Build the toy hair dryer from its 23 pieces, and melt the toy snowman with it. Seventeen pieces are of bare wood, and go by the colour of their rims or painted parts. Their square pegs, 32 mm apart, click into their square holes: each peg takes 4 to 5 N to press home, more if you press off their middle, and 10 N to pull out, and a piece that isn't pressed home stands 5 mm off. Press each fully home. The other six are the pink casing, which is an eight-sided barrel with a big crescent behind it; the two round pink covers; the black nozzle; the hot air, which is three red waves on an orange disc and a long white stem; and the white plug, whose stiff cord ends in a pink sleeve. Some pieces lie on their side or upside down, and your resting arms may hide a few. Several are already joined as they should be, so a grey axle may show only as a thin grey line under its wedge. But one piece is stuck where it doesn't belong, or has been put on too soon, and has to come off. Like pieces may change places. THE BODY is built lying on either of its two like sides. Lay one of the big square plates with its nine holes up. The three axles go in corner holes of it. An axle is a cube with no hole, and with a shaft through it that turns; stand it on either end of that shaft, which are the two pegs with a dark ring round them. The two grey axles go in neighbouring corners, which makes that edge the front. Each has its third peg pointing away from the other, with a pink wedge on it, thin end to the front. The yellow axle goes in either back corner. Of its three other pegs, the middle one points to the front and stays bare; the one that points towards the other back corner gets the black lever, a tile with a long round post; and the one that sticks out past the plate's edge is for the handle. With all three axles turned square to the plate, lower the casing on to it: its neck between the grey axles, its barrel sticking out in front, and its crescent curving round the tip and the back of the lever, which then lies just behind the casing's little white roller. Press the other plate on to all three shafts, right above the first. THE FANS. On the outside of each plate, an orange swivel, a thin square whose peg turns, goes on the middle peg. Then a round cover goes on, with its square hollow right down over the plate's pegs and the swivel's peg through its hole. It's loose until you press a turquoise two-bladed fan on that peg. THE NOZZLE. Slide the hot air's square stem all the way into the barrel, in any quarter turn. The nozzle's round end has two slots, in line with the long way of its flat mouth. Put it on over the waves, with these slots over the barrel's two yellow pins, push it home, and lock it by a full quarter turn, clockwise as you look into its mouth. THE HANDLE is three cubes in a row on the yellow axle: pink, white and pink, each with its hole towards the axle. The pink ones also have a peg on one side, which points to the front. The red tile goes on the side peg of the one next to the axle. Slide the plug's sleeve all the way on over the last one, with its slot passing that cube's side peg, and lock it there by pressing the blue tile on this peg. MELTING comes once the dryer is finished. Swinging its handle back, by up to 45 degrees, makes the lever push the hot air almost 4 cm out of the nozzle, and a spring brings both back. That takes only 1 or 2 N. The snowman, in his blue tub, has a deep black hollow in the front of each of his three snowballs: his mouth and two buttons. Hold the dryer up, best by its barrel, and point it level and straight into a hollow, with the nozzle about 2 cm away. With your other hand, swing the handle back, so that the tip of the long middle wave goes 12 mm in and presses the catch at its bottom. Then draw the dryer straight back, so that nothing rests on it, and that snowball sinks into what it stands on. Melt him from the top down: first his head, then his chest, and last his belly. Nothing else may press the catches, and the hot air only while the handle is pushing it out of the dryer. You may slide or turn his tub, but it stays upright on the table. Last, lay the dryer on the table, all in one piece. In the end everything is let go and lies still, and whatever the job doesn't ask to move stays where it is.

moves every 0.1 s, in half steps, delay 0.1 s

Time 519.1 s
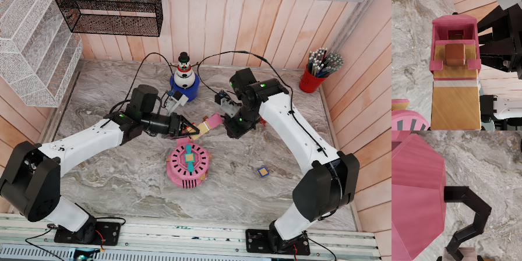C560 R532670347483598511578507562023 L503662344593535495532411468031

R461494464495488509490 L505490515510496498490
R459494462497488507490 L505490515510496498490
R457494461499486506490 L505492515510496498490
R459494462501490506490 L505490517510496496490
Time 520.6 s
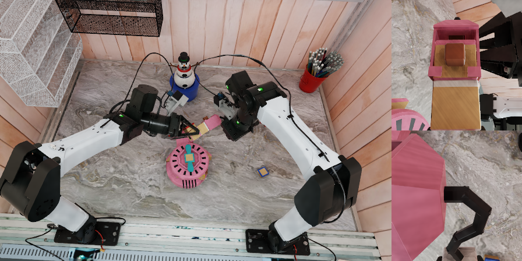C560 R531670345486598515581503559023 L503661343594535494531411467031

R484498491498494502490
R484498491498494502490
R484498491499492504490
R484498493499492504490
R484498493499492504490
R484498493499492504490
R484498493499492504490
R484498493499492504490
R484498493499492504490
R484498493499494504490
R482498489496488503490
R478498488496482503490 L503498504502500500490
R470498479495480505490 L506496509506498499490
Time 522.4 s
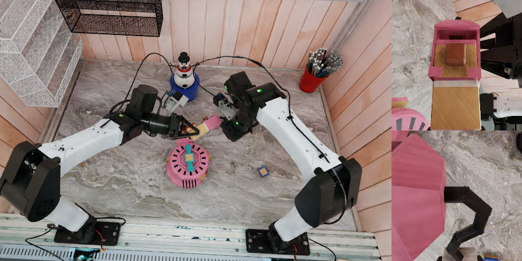C560 R531669345487598515580502559023 L503662343593535494531411467031

R461498472487476517490 L505492517510494498490
R470500479490482512490 L504496513506496499490
R477500486493488507490 L503498508504498499490
R489500496496494501490 L500502502500498500490
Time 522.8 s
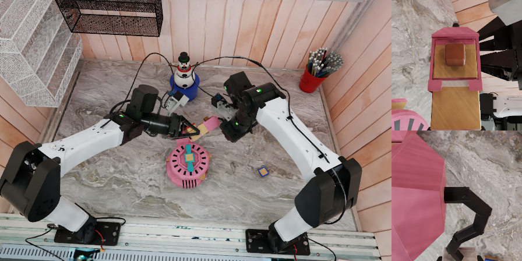C560 R530669345485598514578503562023 L503661343594535494531411466031

R491500497496494501490
R492500499498496500490 L500502500498500500490
R492500499
R492500499
R491500497
R492500499
R492500499
R492500499
R491500497
R491500497
R492500499
R492502499
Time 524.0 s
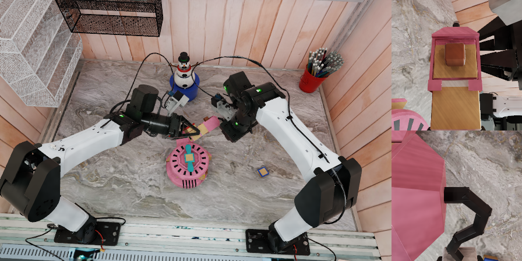C560 R530669345486598514578502562023 L503661343594535494531411467031

R492502499
R492502499
R492502499
R494500499
R495500497500498502490 L500500500
R495500497500498502520
R495500497500498502520
R500500498500500500515
R515500505500506498500 L495504505
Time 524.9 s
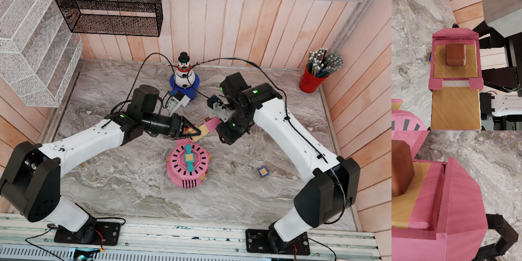C560 R527669344484598514576503565042 L504661342594534493530411466031

R515502505500506498500 L495504505
R515500505500506498500 L495504505
R517494503502506500500 L493516507
R517486503504506501500 L491528508
R518468499511508504500 L493540507
R521450494516508507500 L491552508
R521444494517508507500 L491548506
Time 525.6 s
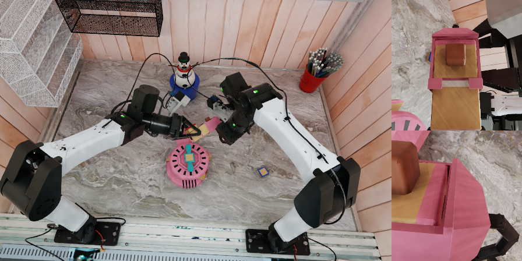C560 R527668343484598515575503566042 L504661342594533492528410466031

R521446492517508507500 L489544506501496504490
R524472498506508499500 L489532506501496504490
R525494506497508492500 L489524506503496504490
R534510506486514488500 L487524506501496504490
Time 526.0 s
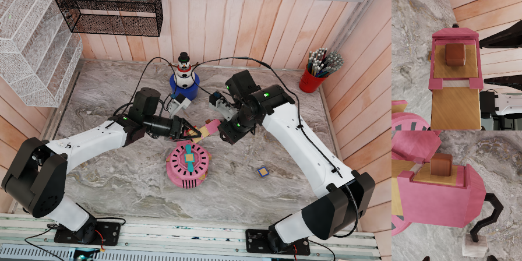C560 R526661342477595521574503567042 L505664342594532491527410465031

R540520507477520486500 L487526506499496506490
R559530498471538487500 L487526504499494506490
R573530489470554491500 L487526504499494506490
R596534481466578494523 L487526504497494507490
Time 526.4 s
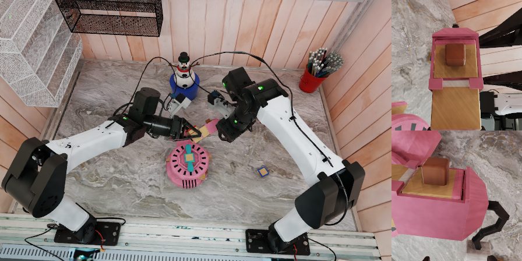C560 R527664343479597513577508563042 L505664342594532491527410465031

R609542475461594497523 L487526504497494507490
R616546468455604498512 L487526504497494507490
R616542466455610498500 L487526504497494507490
R611540462455612498500 L487526504497494507490
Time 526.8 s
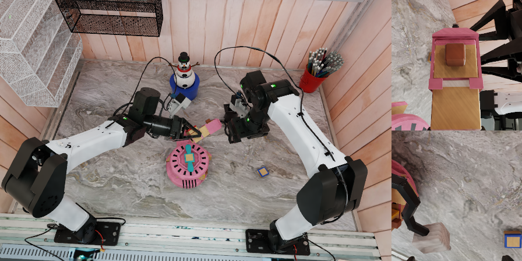C560 R539670342481598503595518525065 L505664342594532491527410465031

R607540459453612498500 L489524504499496506490
R606542457451614498500 L492516503
R604542458449614501500 L496510501
R602544456445612501500 L496508501
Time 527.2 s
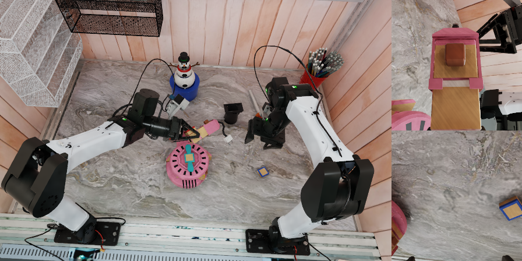C560 R553676339476597495593522471065 L503666343594534493529411465031

R600548454443608502500 L496508501
R586544455445596501500 L498508500
R575536453449584501500 L498508498
R551534455459564499500 L498508498
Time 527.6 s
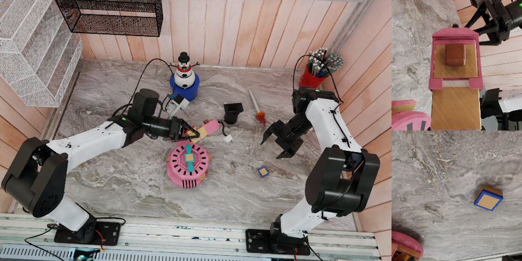C560 R568683337466593489563514423065 L503666343594534493529411465031

R535536455465548498500 L498508498
R519534458473530497500 L498508498
R514532465479520496500 L498508498
R517524471483516493500 L498508498
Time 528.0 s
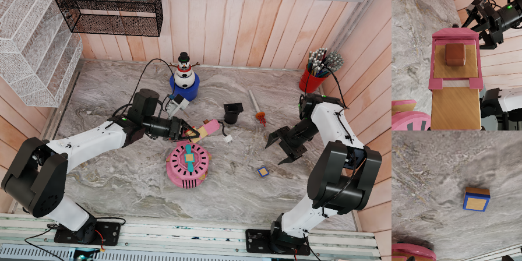C560 R569687334462592487551508414065 L503666343594534493529411465031

R520516472484514493500 L498508498
R522510474484512493500 L498506500
R522508472484510493500 L500504500
R521506470483510493500
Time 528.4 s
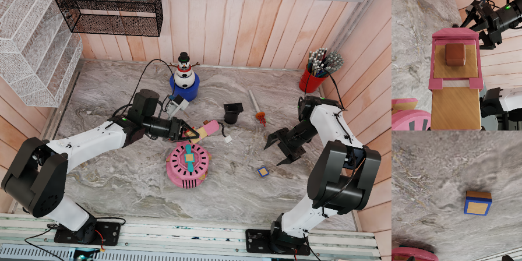C560 R569689335462592488549508413065 L503667343594535493530411465031

R521506470483510493500
R521506470483510493500
R521506470483510493500
R523506470483510493500
R519506470485508495500
R519506470485506495500
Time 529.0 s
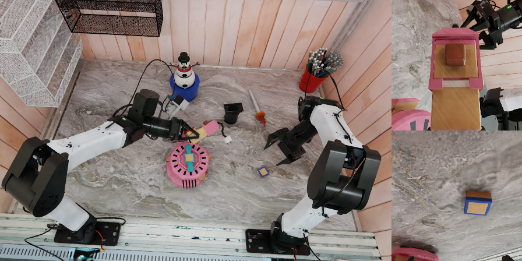C560 R569689335462592487548508412065 L503667343593535493530411466031

R519506470485506495500
R517506471485506495500
R517506471485506495500
R517506471485506495500
R517506471485506495500
R517506471485506495500
R514504475487504494500
R509502482491502495500
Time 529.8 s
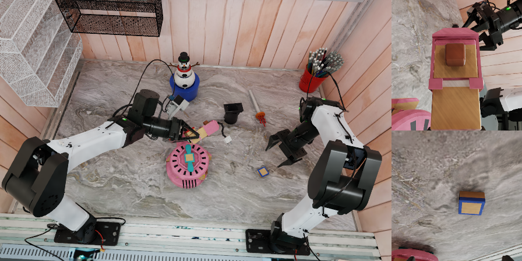C560 R570689333462591485546505411065 L503667343593535493530411466031

R504502489495502497500
R503502493
R503500495
R504498499
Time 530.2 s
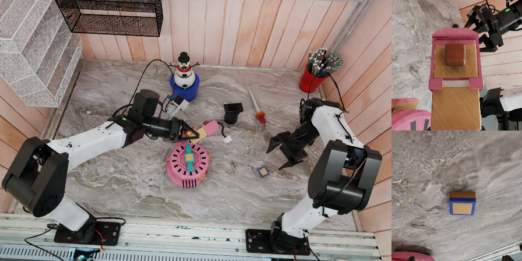C560 R571690331463591483545502411065 L503667343593535493530411466031

R504498499
hold
hold
hold
hold
hold
hold
R502498502
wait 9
R491518497500500500500
R484540493
R475558486
R471568487
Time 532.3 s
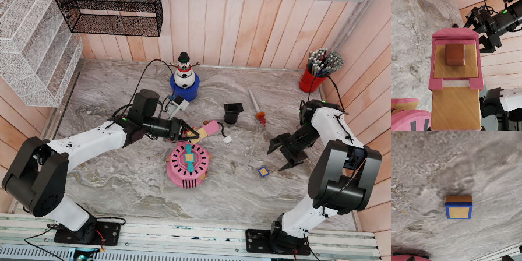C560 R571692330464591482544500410065 L503667343593535493530411466031

R471564495
R474560502
R476558504506502501500
R474558504
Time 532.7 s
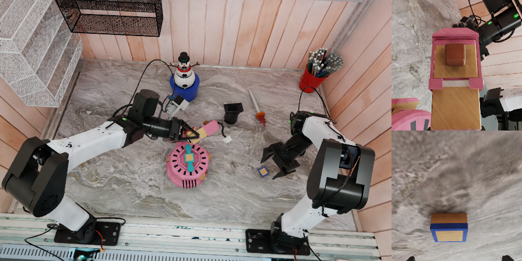C560 R567702326465591480545498411065 L503667343593535493530411466031

R479544506
R485528505
R489514508
R490510504
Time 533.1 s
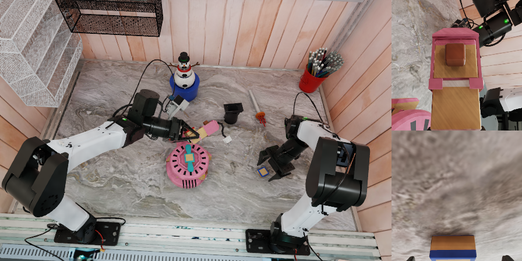C560 R566707327465592482544499410065 L503667343593535493530411466031

R490508500
R489508498
R489508498
R489508498
R489508498
R489508498
R489508498
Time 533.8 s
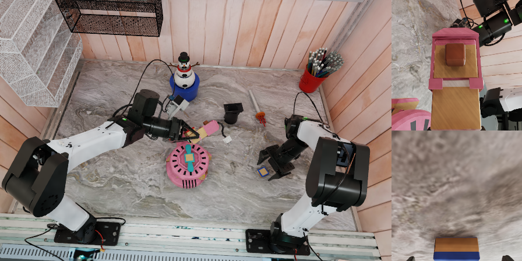C560 R566707327465592482544500410065 L503667343593535493530411466031

R489508496
R491506495
R496504499
hold
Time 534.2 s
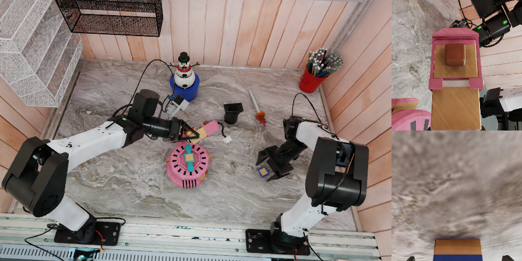C560 R565707327464591483544500410065 L503667343593535493530411466031

hold
R498502498500500500460
R498502498500500500460
R498502498500500500473
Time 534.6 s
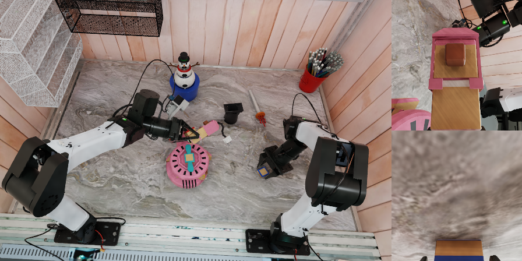C560 R565708327463591483544500410038 L503667343593535493530411466031

R500500498500498500488
R500500498500498500489
R500500498500498500489
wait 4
R500490498 L498500500507500503490
R500478498 L498500500513502506490
R498450498 L498498500533508515490
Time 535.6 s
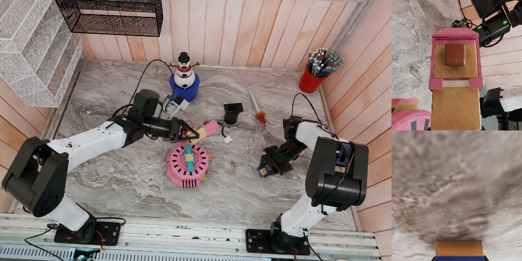C560 R564708327463591482544500410030 L503668343593536493531412465031

R496422501 L498494498550512522490
R482398511506502499490 L495494497574520530490
R466390512508504501490 L492498491588524540490
R435388511509510503490 L488494490599526546490
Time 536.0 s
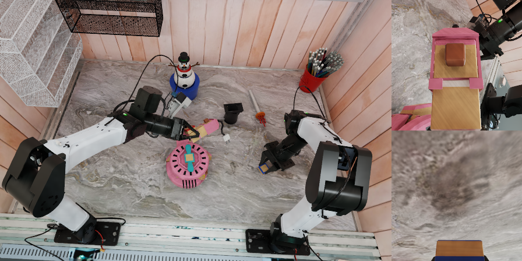C560 R563699328464592483545502411030 L503668345589546498537425445031

R415388513509514505490 L484490493608528548490
R396378518511518506490 L480488499610526548490
R389370525514522508490 L478490504610526550490
R387366530514526508490 L479490508601522545490
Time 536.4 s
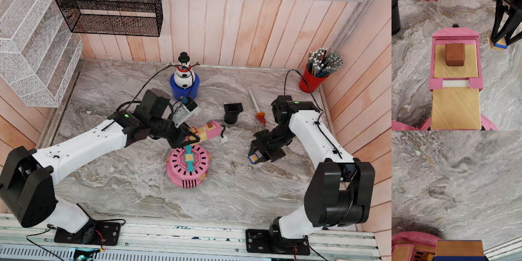C560 R549683331463592490545508411030 L503667343578561512538469413031

R389366529514528508490 L480490512592520541490
R391368529514530508490 L480492512571514532490
R394370531514530508490 L481498509553508525490
R408388530511528504490 L485496509535504514490
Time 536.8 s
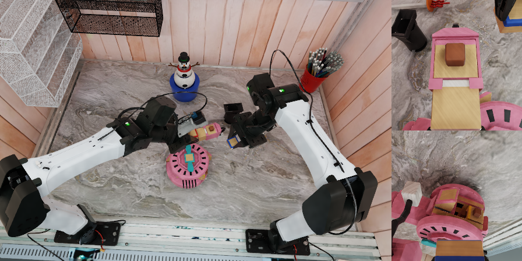C560 R528662336459591502540520410030 L502666343568567530530512405031

R420408532507528503490 L489494504522502508490
R448446527504524499490 L492488503514500502490
R470470524502522498490 L496486501512500500490
R491494520502516498490 L498486498510500498490
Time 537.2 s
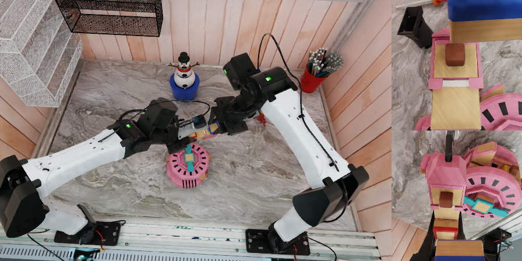C560 R513648339456590508532524408030 L500667344565568535527522406031

R500506522504512497490 L497486496508502497490
R501504520506510499490 L499486494508502497490
R501502518506508499490 L499486494508502497490
R501496518508506501490 L499486494508502497490
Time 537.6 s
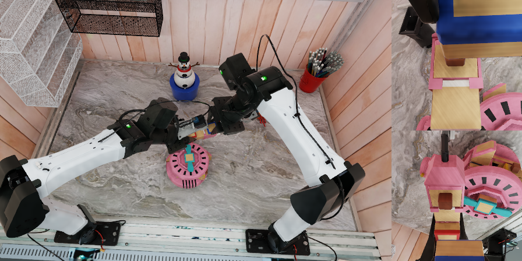C560 R513650340458590508529522407030 L500667345564568535527523406031

R501492516508504501490 L499486494508502497490
R501494516508504501490 L499486494508502497490
R501492516508504501490 L499486494508500497490
R501492516508504501490 L499486494508500497490
R500492514508504501490 L499486494508500497490
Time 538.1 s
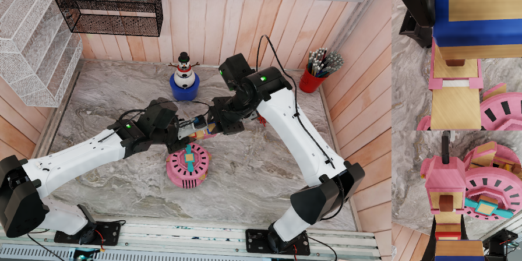C560 R513650340458590508528522407030 L500667345564568535527523407031

R500492514508504501490 L499486496507502495490
R500492514508504501490 L499486494505502495490
R502492514508504501490 L499488496506502497490
R502492514506504501490 L499490496
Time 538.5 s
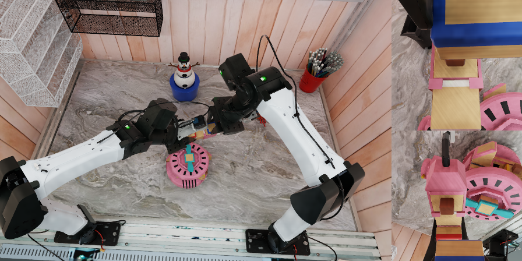C560 R513650341458590509528522407030 L500666344565567536527524407031

R502494512506502501490 L499492496
R502494510506502501490 L499492496
R502494510506502501490 L499492496
R502494510506502501490 L499492496
R502492510506502501490 L500494498
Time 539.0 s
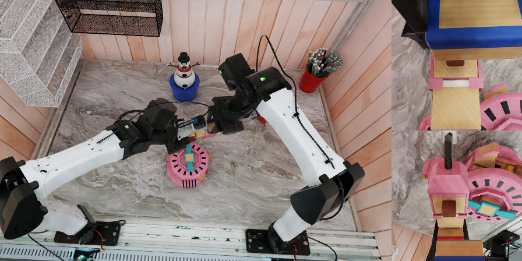C560 R513650341458590509528523407030 L500666344565567536527524407031

R502492510506502501490
R502492510
R502492510
R502492510
R503492508
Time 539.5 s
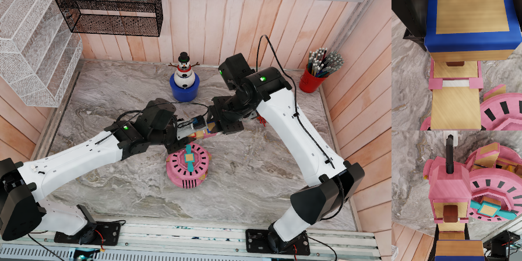C560 R513650341458590510528523407030 L500665344566566537527525407031

R503492506
R503492504
R502494502
R502494502
R502494502
R502494502
R502494502
R502494502
R502494502
R502494500
R502494500
R502494500
R502494500
R502494500
R502494500
R502494500
R502494500
R500496500
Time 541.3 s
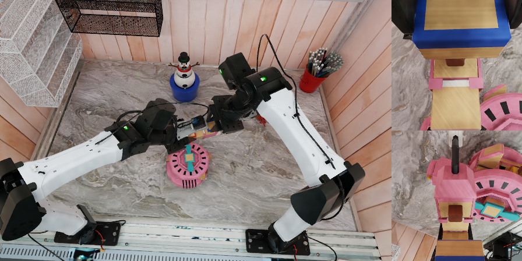C560 R513650342458590512527525407030 L500665344566566537527525407031

hold
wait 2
R501514508503500504490
R503532518505500505490
R500530514503500506490
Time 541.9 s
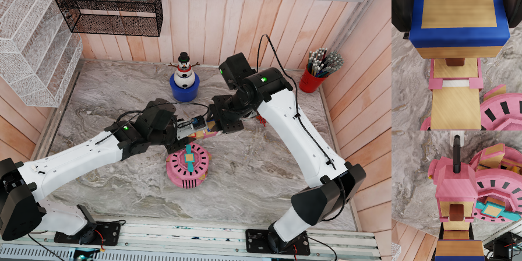C560 R513650342458590512527526407030 L500665344566566537527525407031

R498518514
R494502511503498506490
R495502505
R498504502
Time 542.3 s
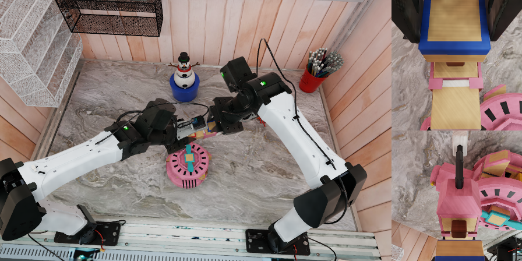C560 R513653344457589515526528407030 L500665344566566537527525407031

R498504500
R500504500
R500506498
R498506498
R498506498
R500506498
R500506498
R500506498
R500506498
R500506498
R497506494498496500490
R494504491
R495502493
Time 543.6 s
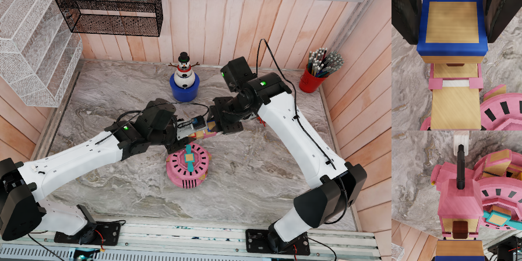C560 R513653344456589514526527407030 L500665344566566537527525407031

R497502492
R497500496
R498498498502498500490
R496498499
R496498499
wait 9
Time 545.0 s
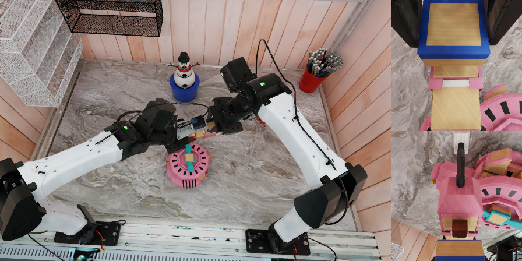C560 R513653343456589514526528408030 L500665344566566537527525407031

hold
R498508502498502498490
R499518504493502497490
R497526507491502495490
R497534509489502494490
R496542511487502494490
R496546513486502492490
R497538509489502494490
R497530507491502495490
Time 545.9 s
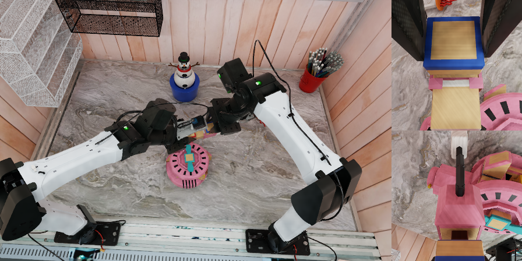C560 R512656344458590512527525407030 L500666344565566537527525407031

R500514502496502499490
R500504500
hold
hold
hold
R502504500
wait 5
R500504502
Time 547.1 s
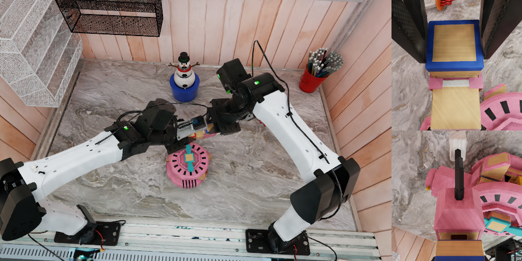C560 R512656344458590511527524407030 L500666344565566537527526407031

R500506502
R500504502
hold
hold
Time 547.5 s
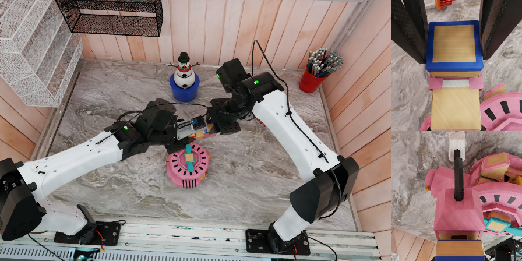C560 R512657344458590510527523406030 L500666344565566537527526407031

hold
R502500502 L498500500
R502500502500500500514
R500500502500500500514
R500500502502500500511
hold
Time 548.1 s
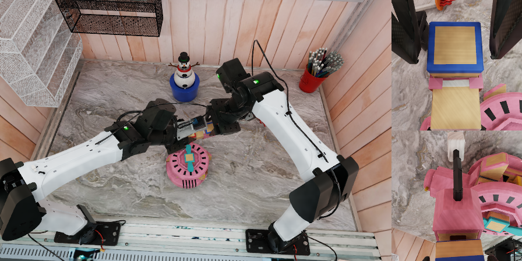C560 R513657344459591510527522406043 L500666344565566537527526407031

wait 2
R502492500504500501500 L496508501
R504484497507500503500 L492516501
R505466493511500506500 L494516501
R508448486516500509500 L494508503
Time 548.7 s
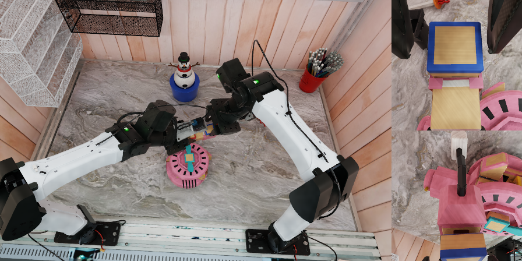C560 R513657344459590510527523406043 L500668343565567536526525407031

R509442484518500509500 L497496505
R509446484518500509500 L497494507
R509472494507500503500 L496490511
R509496505495500497500 L494486513500498498490
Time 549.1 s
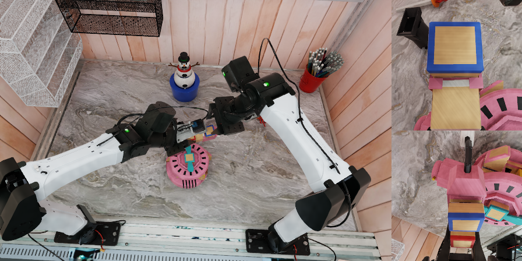C560 R514650342455588516526530408043 L500668343566567536525525407031

R508494509489500494500 L489464530499496494490
R508490511486500492500 L488442547498494490490
R511476504495492497500 L490434548500496488490
R515464493507482503500 L493446540498498490490
